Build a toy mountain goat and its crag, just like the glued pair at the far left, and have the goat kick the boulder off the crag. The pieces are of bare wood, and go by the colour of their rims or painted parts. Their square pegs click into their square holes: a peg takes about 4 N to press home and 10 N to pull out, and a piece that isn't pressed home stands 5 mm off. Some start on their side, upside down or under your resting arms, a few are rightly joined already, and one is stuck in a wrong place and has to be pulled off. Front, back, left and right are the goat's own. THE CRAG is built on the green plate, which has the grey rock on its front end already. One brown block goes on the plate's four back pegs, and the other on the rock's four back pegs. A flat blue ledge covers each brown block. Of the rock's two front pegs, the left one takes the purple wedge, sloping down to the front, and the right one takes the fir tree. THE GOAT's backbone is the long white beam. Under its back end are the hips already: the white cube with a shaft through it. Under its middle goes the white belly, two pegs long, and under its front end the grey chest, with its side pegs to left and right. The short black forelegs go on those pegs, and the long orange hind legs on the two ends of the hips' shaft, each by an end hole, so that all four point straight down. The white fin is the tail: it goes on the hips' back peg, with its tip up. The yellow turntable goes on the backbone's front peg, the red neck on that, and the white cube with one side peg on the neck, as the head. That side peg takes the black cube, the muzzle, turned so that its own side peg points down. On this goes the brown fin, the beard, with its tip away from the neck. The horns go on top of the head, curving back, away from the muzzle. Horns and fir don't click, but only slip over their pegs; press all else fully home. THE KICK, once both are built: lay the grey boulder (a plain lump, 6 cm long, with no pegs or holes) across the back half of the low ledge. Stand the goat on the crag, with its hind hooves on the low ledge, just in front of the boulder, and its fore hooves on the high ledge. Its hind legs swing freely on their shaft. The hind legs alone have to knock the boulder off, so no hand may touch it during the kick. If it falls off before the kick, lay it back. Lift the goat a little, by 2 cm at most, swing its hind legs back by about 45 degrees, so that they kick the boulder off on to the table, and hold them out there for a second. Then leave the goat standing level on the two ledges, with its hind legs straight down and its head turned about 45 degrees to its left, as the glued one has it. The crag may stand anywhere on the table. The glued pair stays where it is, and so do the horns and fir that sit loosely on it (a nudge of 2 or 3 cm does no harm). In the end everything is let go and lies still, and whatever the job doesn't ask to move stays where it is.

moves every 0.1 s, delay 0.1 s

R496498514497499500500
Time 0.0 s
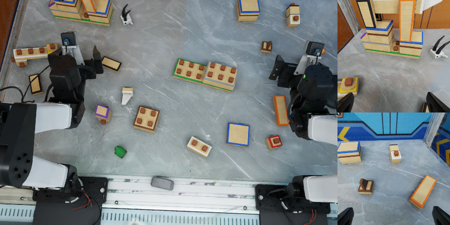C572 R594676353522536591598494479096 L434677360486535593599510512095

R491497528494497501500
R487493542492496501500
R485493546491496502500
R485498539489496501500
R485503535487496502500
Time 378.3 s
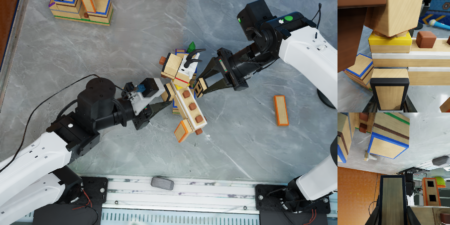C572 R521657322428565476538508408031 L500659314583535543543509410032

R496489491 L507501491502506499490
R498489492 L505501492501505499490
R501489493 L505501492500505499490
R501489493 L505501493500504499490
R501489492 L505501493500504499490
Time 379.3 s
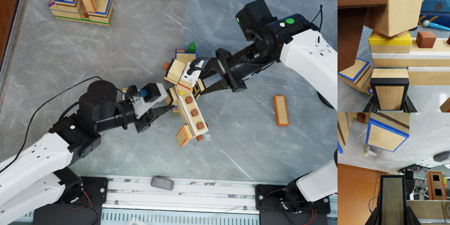C572 R520654320427564476538509408031 L502659312586533539538510408032

hold
hold
hold
hold
hold
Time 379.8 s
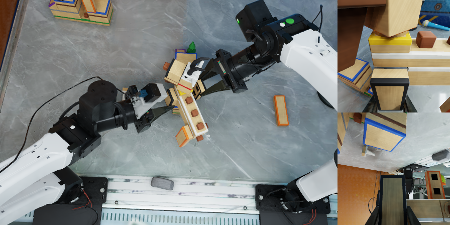C572 R520654319427564475538508408031 L502660312586534539538509408032

hold
hold
L500498501
L500498501
L500497501
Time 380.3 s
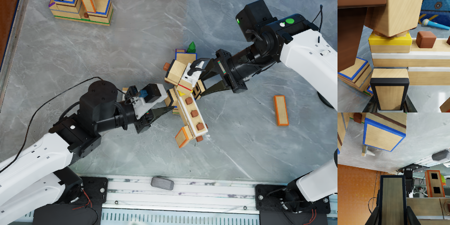C572 R520654319428564475538508408031 L502660311585535539538509408032

L500497501
L500497501
L500497501
L500497501
R496500500 L500497501
R494500499499500501490 L500497501
R492500499 L500497501
R491500499 L500497501
R490500498 L500498501
R492500499 L500499501
R495501500 L500500501
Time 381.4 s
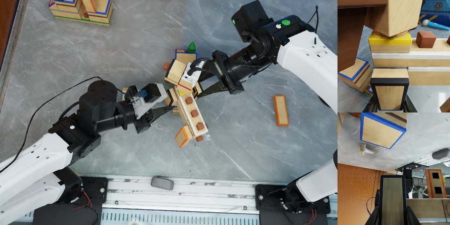C572 R517654318427564474539508408031 L502660312585534539538509408032

R498501501
R499501501
hold
hold
hold
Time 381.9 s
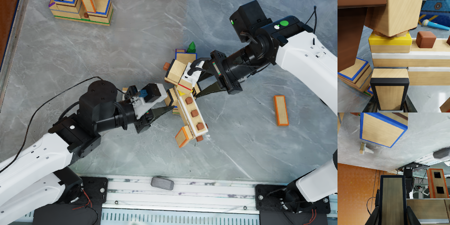C572 R517654318427564475539507408031 L502660312585534539538509408032

hold
hold
hold
hold
hold
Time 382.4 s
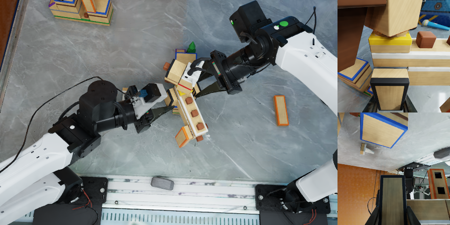C572 R517655318427563475538507408031 L502660312585534539538509408032

R499500499500500501490
hold
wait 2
R498498500
R496498499
R495498498
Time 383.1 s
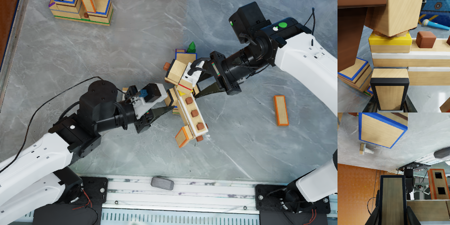C572 R516655318427563474538507408031 L502660312585534539538509408032

R496498498
R498498499
hold
hold
hold
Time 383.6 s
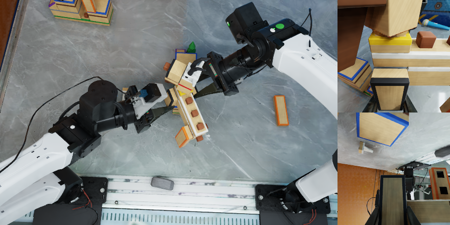C572 R515655318427563474538506408031 L502660312585535539538509408032

hold
hold
hold
hold
hold
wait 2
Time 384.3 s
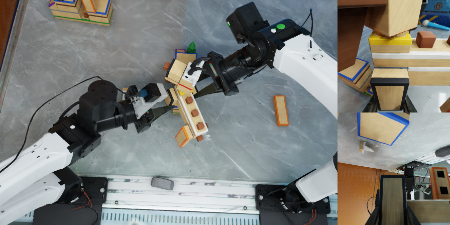C572 R515654318426563475538507408031 L502659312586534539538509408032

hold
R491494493498498504490 L501499500500501500490
R481487486497495508490 L503498500
R476480480495493512490 L504497499501501499490
R473474475494491516490 L506496499502502499490
R476475478494491516490 L505495500
R476475478494491516490 L505495500
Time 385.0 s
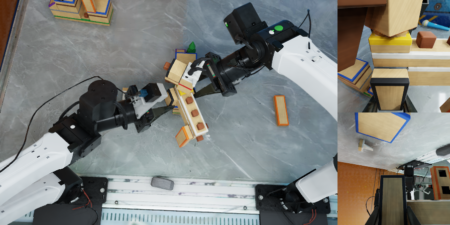C572 R514654317426562474538508408031 L502659312586534539538509408032

R482482485496494511490 L503497501501501499490
R487488489497496508490 L502498501501500500490
R491492493497497505490 L501499501
R492495495498498504490 L500500501
R496496497498498503490 L500500501500500500490
R498498499498499502490 L500500501
R501499500 L500501500
R503501502499500501490
R504502503 L500501500500500500490
R505503504499500500490 L499501500
R505503504
R503503503
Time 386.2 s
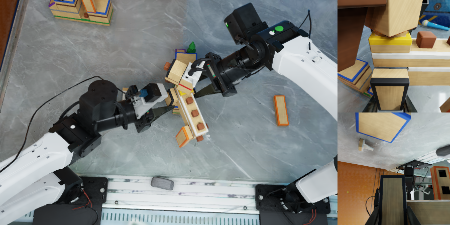C572 R514654317426562475539508408031 L502659312586534539538510408032

R502503502
R502503502
R502503502
R502503502
R502503502
R502503502
R502503502
R502503502 L500502499
R502503502 L499502499
R502503502 L499502499
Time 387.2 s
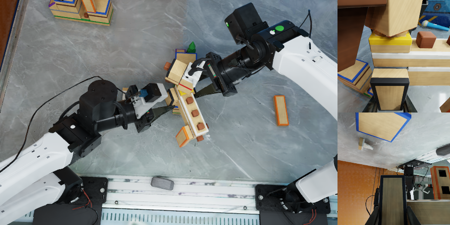C572 R514654317425561474539508408031 L502659312586533539538510408032

R502503502 L499502499
R501503502 L499502499
R501502502 L499502499
R501502502 L499502499
R501502502 L499502499
R501502502
R501501502
R501501502
R501501502
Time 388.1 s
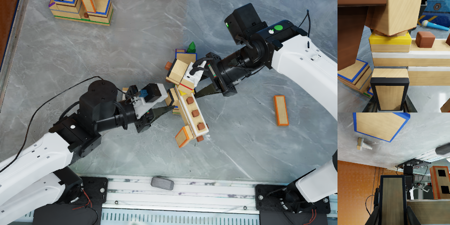C572 R514654317425560473539507408031 L502659312586534539538510408032

R501501502
R501501502
R501501502
R501501502
R501501502
R501501501
R500500500500500500490
R500500500500500500518
R500500500500500500518
R500500500500500500516
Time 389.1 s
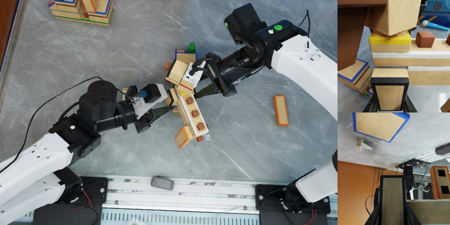C572 R515656318427564475538507408047 L502660311586534539538510408032

R495495496498498504500 L502499501
R492493493498497506500 L502498501
R492493493498498506500 L502498501
R497490496498498505500 L502497502
R504488500498499504500 L502497502
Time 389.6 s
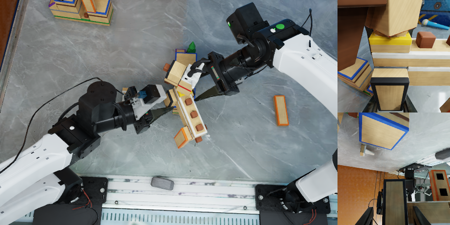C572 R515655318427563475537506407048 L501660311586534539538509408032

R509487502499499503500 L502496502
R512487504 L502495502
R515488504 L502494502
R516488503 L502494502
R524489505501497499500 L502494502
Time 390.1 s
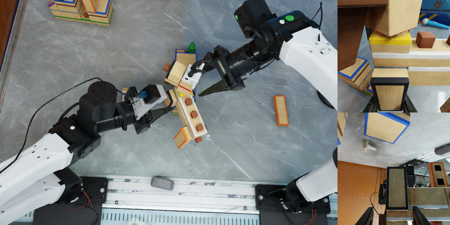C572 R519650320425562475537507407048 L501661311585535539538509408032

R531490508504496498500 L502495501
R535504510509493495500 L501496500
R537518510514489491500
R536529508516485488505
R536533510518483487505
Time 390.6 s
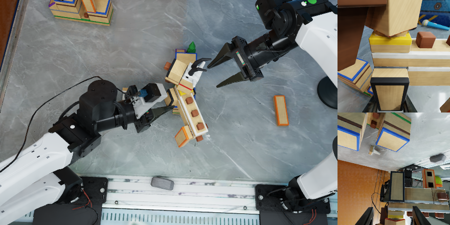C572 R530651325430568477543515411050 L502660312586534539538509408032

R538533511519482487500
R539532511519481486500
R541533509518480486500
R542534507516479485500
R544534505514478485500
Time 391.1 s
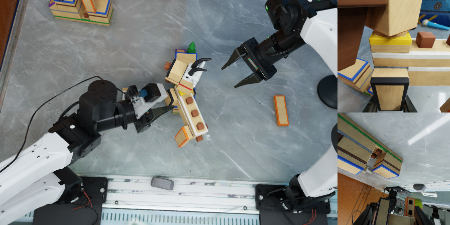C572 R543661330445582482563526426052 L502660312586534539538509408032

R546534504512477484500
R547533503511476484500
R548532501509475484500
R548530499507474484500 L501498502501500499490
R548528498506473484500 L501497503501500498490
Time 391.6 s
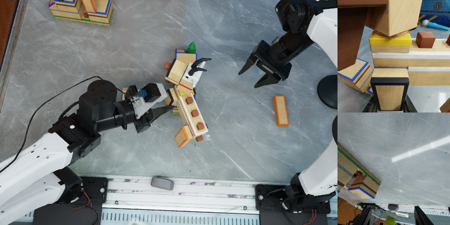C572 R558671333464592483583522448052 L502659312586534539538509408032

R549526496504473485500 L505489511501502492490
R550525494502473485500 L509480520502504487490
R549523494501473486500 L509471528503506481490
R544520492499475487500 L509465528505507479490
R536516492498478489500 L508464521506508480490
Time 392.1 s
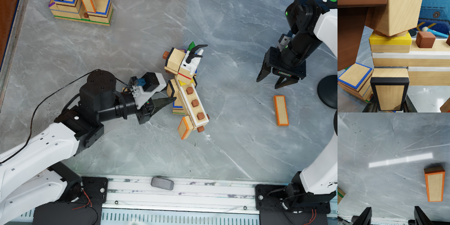C572 R574678333484597480596511475052 L503656320590525536537503407032

R532514492498481490500 L505467516507509482490
R528513492497483491500 L502472512507509485490
R526512491496486492500 L499479511506508487490
R523511492496488493500 L499485509505507490490
R519512492496491495500 L498489506504506492490
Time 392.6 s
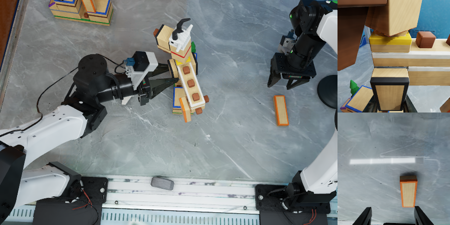C572 R582681333495597478600503493052 L504648326596506529529503404032

R516512491497492496500 L497492505503505494490
R514513491497494496500 L496495505503504495490
R513514491497494496500 L496498506502503496490
R512513493497495496500 L496501506501503497490
R511511493497496497500 L496502505
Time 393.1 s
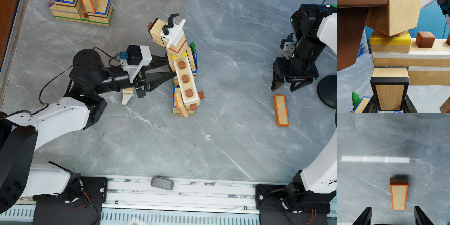C572 R585683331499597477600501499052 L504644328597498522522506403032

R509509494497497497500 L497503504
R508507493497498497500 L498505503
R507506493497498498500 L498507503497498499490
R506505493497499498500 L498509504496498500490
R506505493497499498500 L498510505496497500490
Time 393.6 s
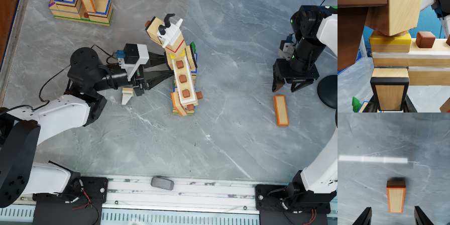C572 R586684331500597477600500501052 L503643328598496520520508402032

R506504494498499498500 L498510504496497501490
R504503496 L498507503497498500490
R502501498 L498505502
L498505501
L499505500
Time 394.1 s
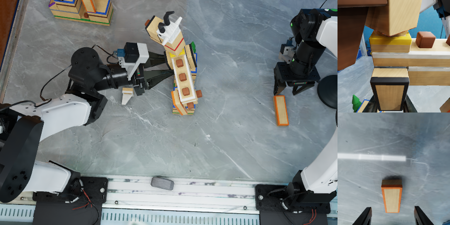C572 R587686330502597475600498502052 L503644329598496521521505402032

L500503499
hold
hold
hold
hold
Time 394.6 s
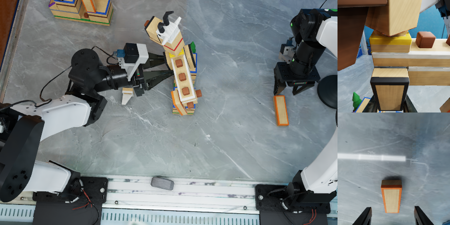C572 R587686330502597475600498502052 L503645329598497522522505403032

R498507497
R496514494500501501500
R496515494
R496513498
R496511502503501501500
R496510502
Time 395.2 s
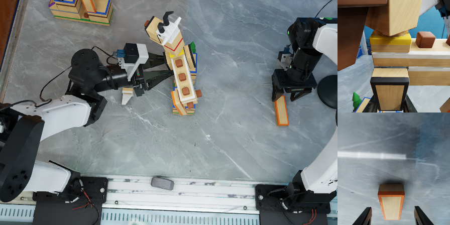C572 R587691327502596473600498502052 L503645329598497522522505403032

R496507502
R497506502
R496507502
R497508500
R497509500
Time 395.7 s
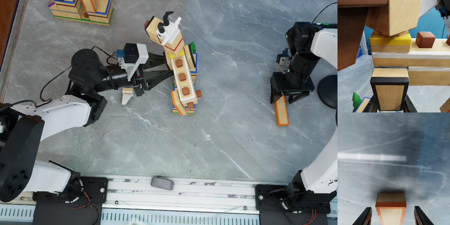C572 R587695326502597474600498502052 L503645329598497522522505403032

R497507501
R496504502
R496502502
R496502501
R496502500
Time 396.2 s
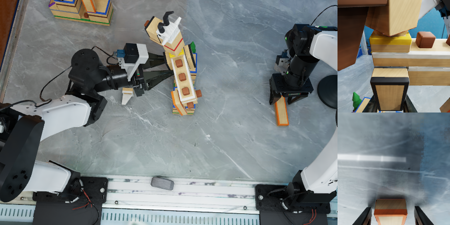C572 R587696326502597475600498502052 L503645329598497522522505403032

R496501500
R497501500
R498501499
R498501500
hold
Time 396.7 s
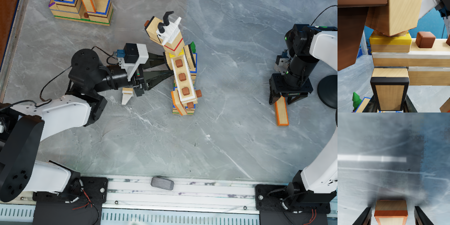C572 R587696326502597475600498501052 L503645329598497522522505403032

hold
hold
R500500500500500500460
R500500500499500500460
R499500500500500500466
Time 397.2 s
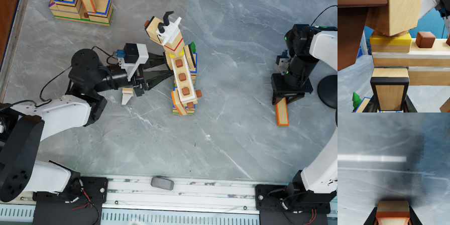C572 R587696326502597475600498501032 L503645329598497522522505403032

R499500500500500500468
R499500500500500500468
R499500500500500500468
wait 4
R500491500 L506507500499502501490
R500482500 L512513501499503501490
R496473499500497503490 L518521502498505501490
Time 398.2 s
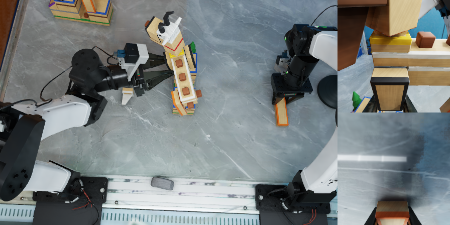C572 R586696326501597474600499500032 L504647329598498521521503402032

R492465498501495506490 L522521502499506501490
R486466495503489511490 L521516502501505500490
R481468493504485515490 L520509503504504499490
R478471492506482518490 L518505503505504499490
R476475492507480519490 L516504503505503499490
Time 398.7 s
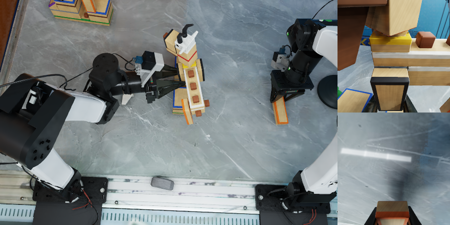C572 R581688325491596475599512511032 L511660327599503514514496401032

R476476491508479520490 L512500504505502498490
R475477489508479520490 L509498503505502498490
R475477489509479521490 L506493504505501498490
R475477489510479521490 L505490504505500498490
R475476488511479521490 L504489503505500498490
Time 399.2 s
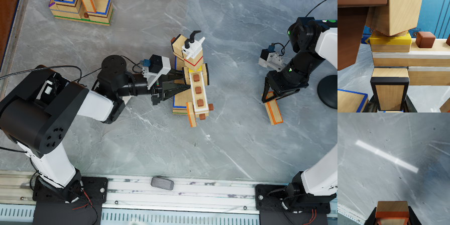C572 R572683324474594479588532534032 L514663327599504512512496401032

R475475489511480521490 L504490503505500498490
R475475489512480521490 L503490504504500498490
R476474489513480521490 L503491504504500498490
R476474488514480521490 L503492503504500498490
R476473488515481521490 L502495502
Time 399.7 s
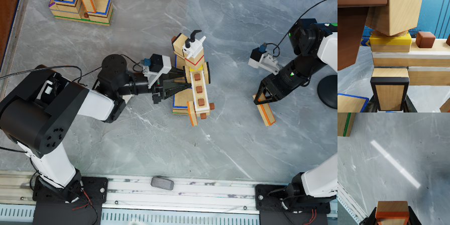C572 R563677321457588483569545557032 L515661328599502512512499401032

R476472488516481521490
R477472488516482521490
R477471489517482521490
R478471488518482521490
R478470488518483521490
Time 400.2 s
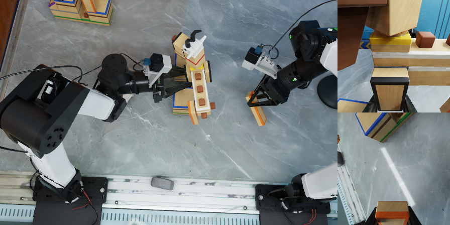C572 R555670318441580486544546577032 L515660328599501511511501401032

R479469487519483521490
R480469488519484521490
R481469487520484521490
R481468486520485521490
R482468486521485522490
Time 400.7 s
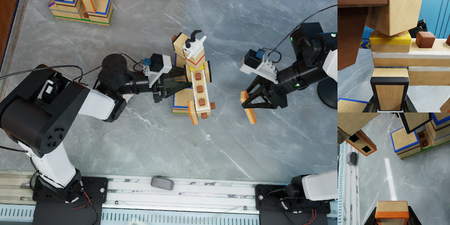C572 R549663314428568488519536592032 L515661328599501511511501401032

R482467486521486522490
R483467486521487522490
R483469486521488520490
R484471487520490519490
R487476490516492515490
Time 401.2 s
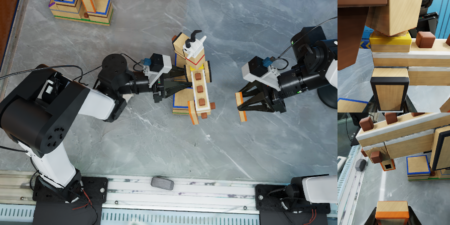C572 R543655310416554489498517599032 L515661328599501511511501401032

R487482493512495511490
R487487495509497508490
R488489496507499506490
R489489497506500506490
R490490499505501505490
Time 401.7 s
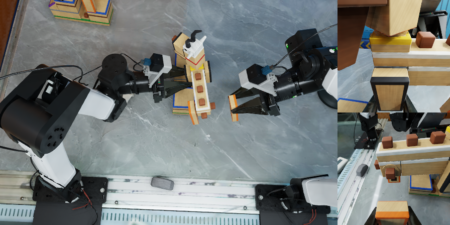C572 R538653308414549489492508599032 L515661328599501511511501401032

R490491498504501505490
R491490499504501504490
R494490499504501504490
R497489500504501504490
R499490499503501504490
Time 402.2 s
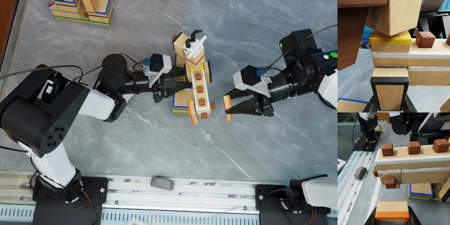C572 R535653308413548489492507599032 L515661328599501511511501401032

R500491499503500504490
R500491498503500504490
R500491498503500503490
R500492498503500503490
R500494499502500502490
